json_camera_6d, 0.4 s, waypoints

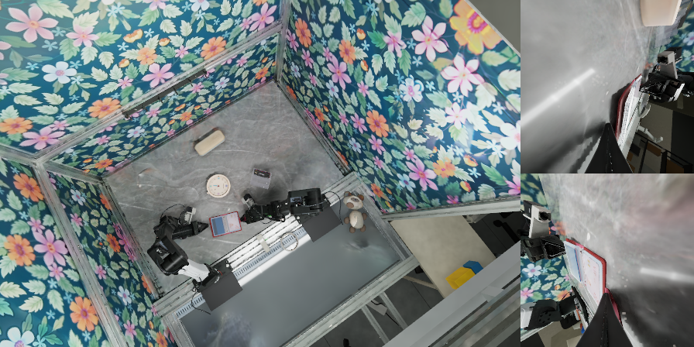R -93 241 1355, -76 34 55, 59 1 81, 0. L -285 274 1349, 79 -9 61, 56 -32 -77, 0. Camera 1388, 0 -21 -98
{"right": {"position": [-0.093, 0.241, 1.355], "rotation": [-0.274, -0.940, 0.205, 0.586, 0.006, 0.810], "gripper": 0.000}, "left": {"position": [-0.285, 0.274, 1.349], "rotation": [-0.267, -0.943, 0.198, 0.559, -0.319, -0.766], "gripper": 0.000}}

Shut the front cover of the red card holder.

{"right": {"position": [-0.093, 0.241, 1.355], "rotation": [-0.267, -0.941, 0.209, 0.594, 0.010, 0.805], "gripper": 0.000}, "left": {"position": [-0.277, 0.272, 1.349], "rotation": [-0.262, -0.944, 0.201, 0.561, -0.318, -0.764], "gripper": 0.000}}
